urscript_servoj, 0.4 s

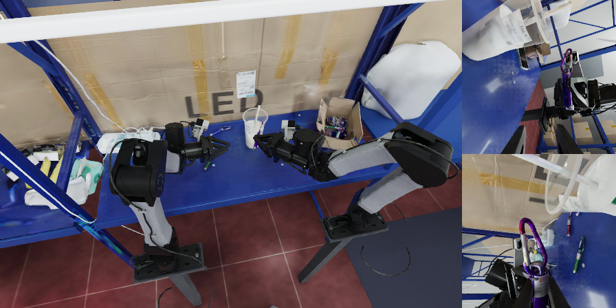R joints 42 80 24 48 1 77, 296 -39 168, 75 65 -15, 3 -25 -97, 15. L joints -14 98 38 39 70 -50, 306 74 141, 8 -99 -15, -32 -16 93, 31. Camera -248 159 815, 61 -12 -79, -19 -98 -1
servoj([0.7377, 1.3932, 0.4187, 0.8435, 0.0252, 1.3498]) # right
rq_move(215) # right
servoj([-0.2448, 1.7183, 0.6717, 0.6724, 1.2182, -0.8729]) # left
rq_move(168) # left

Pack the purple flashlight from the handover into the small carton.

servoj([0.5481, 1.1529, 0.5897, 0.0259, -0.0688, 1.1749]) # right
rq_move(255) # right
servoj([-0.2085, 1.8845, 1.1369, -0.3414, 1.1350, 0.0306]) # left
rq_move(165) # left
